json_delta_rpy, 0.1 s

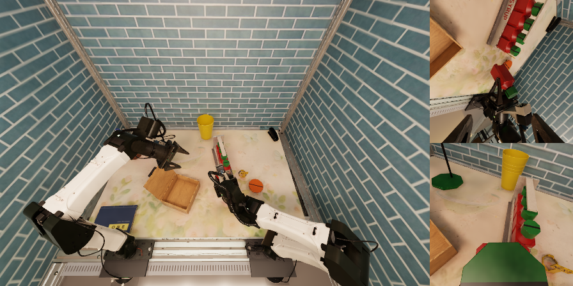R 272 -96 164, 88 26 -40, 34 -93 15, 46. L 291 71 276, 15 -69 -71, 55 -54 64, 66. Camera -58 -60 801, 64 -1 -77, -1 -100 1

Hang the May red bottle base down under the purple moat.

{"right": {"position": {"x": 6.1, "y": -2.6, "z": 1.5}, "rotation": {"roll": -0.5, "pitch": -1.1, "yaw": 2.6}, "grip": 0.36}, "left": {"position": {"x": 9.3, "y": -8.3, "z": -2.4}, "rotation": {"roll": -1.6, "pitch": 2.7, "yaw": -0.1}}}
